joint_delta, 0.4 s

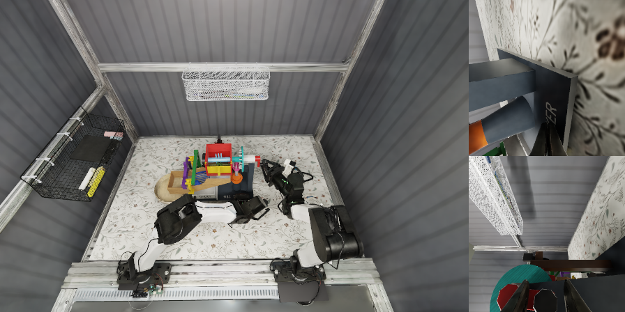R joints 5 85 26 61 -25 90, 392 -190 200, 85 52 0, 0 0 -100, 35. L joints -64 131 84 -15 -45 37, 323 -91 19, 79 0 -61, -61 -1 -79, 0. Camera -119 -55 894, 63 0 -78, -1 -100 -1

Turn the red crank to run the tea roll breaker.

R500500500500500500469 L502504498491517499500
